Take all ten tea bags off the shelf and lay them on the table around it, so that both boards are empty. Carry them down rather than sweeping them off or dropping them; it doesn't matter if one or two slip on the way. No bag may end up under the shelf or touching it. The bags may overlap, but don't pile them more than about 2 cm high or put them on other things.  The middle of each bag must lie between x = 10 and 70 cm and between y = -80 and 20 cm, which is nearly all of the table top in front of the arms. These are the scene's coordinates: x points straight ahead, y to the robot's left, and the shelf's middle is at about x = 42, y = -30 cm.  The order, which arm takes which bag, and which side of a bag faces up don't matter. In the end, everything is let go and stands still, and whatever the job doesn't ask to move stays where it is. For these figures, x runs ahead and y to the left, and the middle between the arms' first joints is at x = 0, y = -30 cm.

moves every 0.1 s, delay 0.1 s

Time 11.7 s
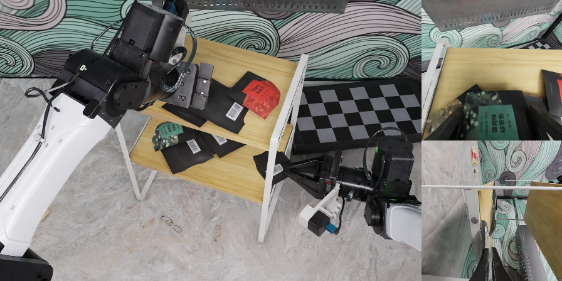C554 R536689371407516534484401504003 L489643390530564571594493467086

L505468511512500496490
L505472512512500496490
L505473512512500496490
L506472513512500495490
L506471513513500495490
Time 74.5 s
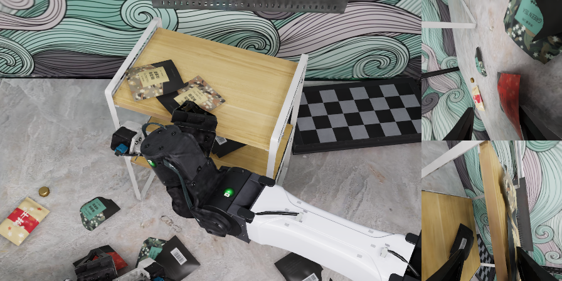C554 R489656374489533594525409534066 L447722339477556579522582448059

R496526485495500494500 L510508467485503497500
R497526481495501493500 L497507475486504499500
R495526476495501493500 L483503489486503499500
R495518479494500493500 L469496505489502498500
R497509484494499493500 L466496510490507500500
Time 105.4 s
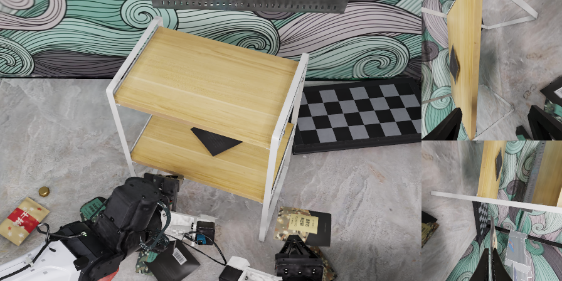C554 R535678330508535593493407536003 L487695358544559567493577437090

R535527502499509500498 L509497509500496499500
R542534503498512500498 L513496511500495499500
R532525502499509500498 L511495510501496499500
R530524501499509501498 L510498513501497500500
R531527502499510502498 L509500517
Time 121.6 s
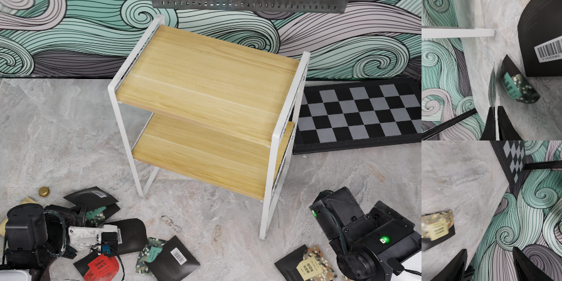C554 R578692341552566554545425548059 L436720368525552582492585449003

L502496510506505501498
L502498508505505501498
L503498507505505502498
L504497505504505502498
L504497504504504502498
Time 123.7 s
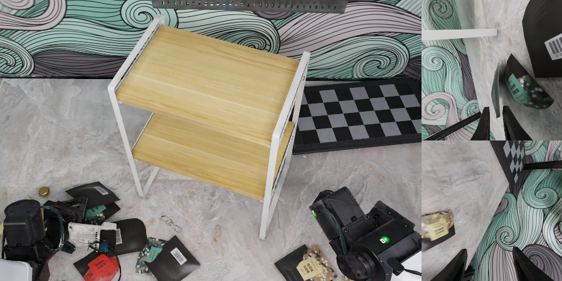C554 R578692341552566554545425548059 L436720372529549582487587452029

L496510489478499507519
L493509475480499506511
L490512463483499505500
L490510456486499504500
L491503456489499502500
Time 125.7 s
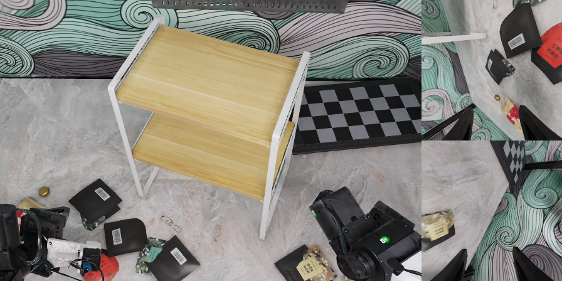C554 R578692341552566554545425548059 L432707352523565572484576437060

hold
hold
hold
hold
hold
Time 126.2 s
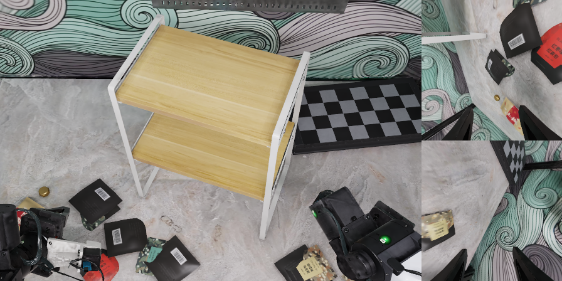C554 R578692341552566554545425548059 L432707352523565572484576437060

hold
hold
hold
hold
hold
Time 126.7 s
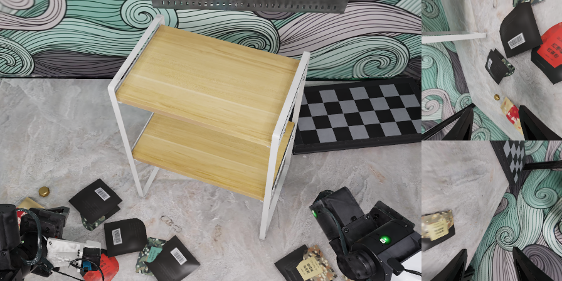C554 R578692341552566554545425548059 L432707352523565572484576437060

done
